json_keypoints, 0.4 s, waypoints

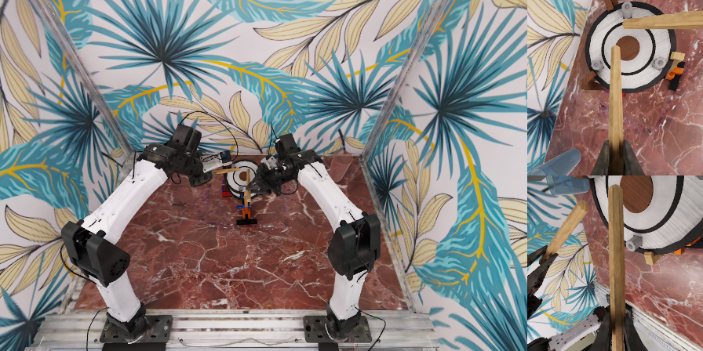R 365 -32 250, 5 76 -65, -13 -64 -75, 12. L 417 105 266, 47 -30 -83, -87 -32 -38, 12. Camera -110 -60 911, 63 -2 -78, 0 -100 2
{"right": {"points": [359.2, -122.9, 327.9, 367.1, -21.9, 261.7, 362.9, -42.6, 237.4]}, "left": {"points": [360.7, 141.2, 365.4, 403.4, 99.7, 260.0, 431.4, 110.1, 272.1]}}

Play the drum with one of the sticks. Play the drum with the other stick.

{"right": {"points": [365.3, -116.0, 315.6, 370.1, -19.5, 243.7, 367.3, -32.6, 228.8]}, "left": {"points": [361.3, 141.0, 364.3, 409.1, 101.5, 261.1, 426.4, 108.0, 268.5]}}
